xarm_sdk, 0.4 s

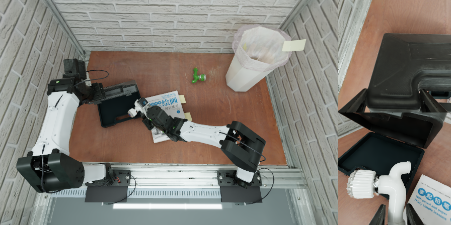R 291 144 105, 56 61 -56, 73 -69 -1, 26. L 335 363 192, 37 14 -92, 32 -95 -1, 73. Camera -12 37 844, 38 -1 -92, 0 -100 2
right.set_servo_cartesian([291.5, 144.1, 104.8, -179.0, -55.9, 45.9])
right.set_gripper_position(251)
left.set_servo_cartesian([335.5, 363.0, 191.9, -179.2, -23.4, 18.5])
left.set_gripper_position(694)

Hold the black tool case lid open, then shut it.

right.set_servo_cartesian([304.2, 210.2, 99.4, -180.7, -59.1, 46.6])
right.set_gripper_position(0)
left.set_servo_cartesian([370.2, 375.1, 222.4, -179.2, -16.3, 17.0])
left.set_gripper_position(672)
